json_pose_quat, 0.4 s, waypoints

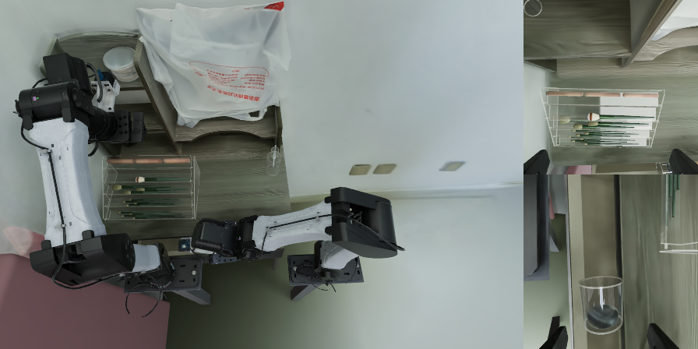R 81 84 45, 29 41 -86, 95 0 32, 63. L 279 274 300, 45 -1 -89, 0 -100 1, 95. Camera -148 -31 858, 48 -3 -88, -4 -100 1
{"right": {"position": [0.081, 0.084, 0.045], "rotation": [0.035, -0.657, -0.707, -0.260], "gripper": 0.063}, "left": {"position": [0.279, 0.274, 0.300], "rotation": [0.007, 0.973, 0.002, 0.232], "gripper": 0.095}}

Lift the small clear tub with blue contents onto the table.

{"right": {"position": [0.080, 0.098, 0.046], "rotation": [0.017, -0.649, -0.708, -0.278], "gripper": 0.064}, "left": {"position": [0.278, 0.274, 0.300]}}
